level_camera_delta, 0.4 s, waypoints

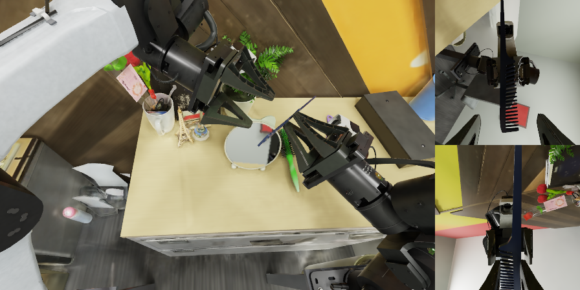R 130 259 199, -68 -19 71, -33 94 -7, 22. L 64 236 208, 86 27 -43, 31 -95 3, 63. Camera 556, 3 85 52, 100 -3 0

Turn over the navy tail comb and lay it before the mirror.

R500500500500500500478 L518506480497499503499
